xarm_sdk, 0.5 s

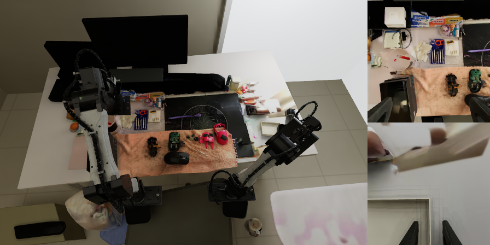R 302 -522 22, 59 -8 -80, -14 -99 0, 29. L 279 254 322, 48 1 -88, 0 -100 -1, 94. Camera -148 12 968, 48 -2 -88, -4 -100 0
right.set_servo_cartesian([301.7, -522.1, 22.4, -179.7, -36.8, -8.4])
right.set_gripper_position(261)
left.set_servo_cartesian([279.4, 254.3, 321.6, -179.4, -28.9, -0.4])
left.set_gripper_position(850)

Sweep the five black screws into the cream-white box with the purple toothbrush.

right.set_servo_cartesian([297.0, -520.5, 8.2, -179.2, -35.3, -9.2])
right.set_gripper_position(113)
left.set_servo_cartesian([279.4, 254.2, 321.7, -179.4, -28.9, -0.4])
